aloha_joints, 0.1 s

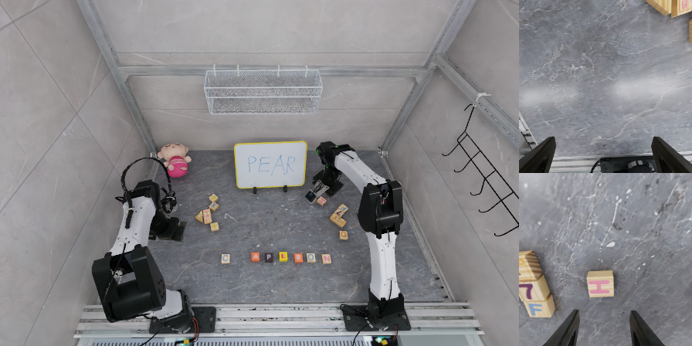R joints 13 131 115 -73 0 -118, 439 -206 58, 2 -1 -100, 76 65 1, 47. L joints 16 82 63 -71 -1 21, 228 374 107, -1 0 -100, -9 -100 0, 93. Camera -124 72 884, 63 -1 -77, -1 -100 1
[0.288, 1.434, 1.106, -1.239, -0.011, 0.372, 1.00, 0.220, 2.288, 2.008, -1.268, 0.008, -2.064, 0.50]

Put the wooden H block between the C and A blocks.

[0.288, 1.434, 1.106, -1.239, -0.011, 0.372, 1.00, 0.217, 2.311, 1.937, -1.206, -0.008, -2.050, 0.51]
